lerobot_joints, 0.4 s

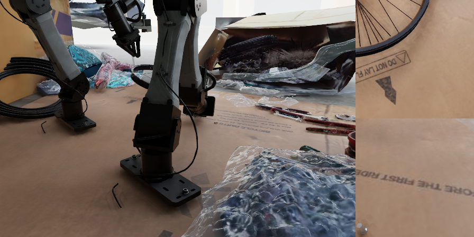R joints 33 118 38 54 -1 -1, 388 22 20, 75 50 -44, 56 -83 0, 4. L joints 13 67 64 -59 6 12, 276 275 201, 48 0 -88, -1 -100 0, 25. Camera -290 -638 321, 61 72 -34, 76 -65 0
{"right_j1.pos": 32.8, "right_j2.pos": 118.1, "right_j3.pos": 37.9, "right_j4.pos": 54.0, "right_j5.pos": -0.8, "right_j6.pos": -0.8, "right_grip.pos": 5, "left_j1.pos": 13.2, "left_j2.pos": 67.3, "left_j3.pos": 64.0, "left_j4.pos": -58.8, "left_j5.pos": 6.3, "left_j6.pos": 11.9, "left_grip.pos": 27}

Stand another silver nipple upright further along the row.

{"right_j1.pos": 33.6, "right_j2.pos": 118.4, "right_j3.pos": 37.0, "right_j4.pos": 54.1, "right_j5.pos": 0.3, "right_j6.pos": -0.2, "right_grip.pos": 2, "left_j1.pos": 13.2, "left_j2.pos": 67.3, "left_j3.pos": 64.0, "left_j4.pos": -58.8, "left_j5.pos": 6.3, "left_j6.pos": 11.9, "left_grip.pos": 28}
